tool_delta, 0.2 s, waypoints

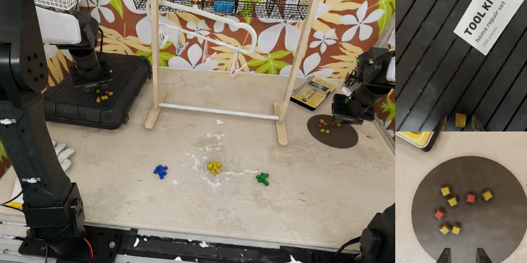R 449 475 533, 10 93 36, 96 0 -27, 24. L -306 437 619, -17 90 40, 92 -1 40, 24. Camera 539, 2 71 71, 100 -3 0

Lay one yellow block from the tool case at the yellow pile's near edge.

R502499501501498498499 L502500496500500500478
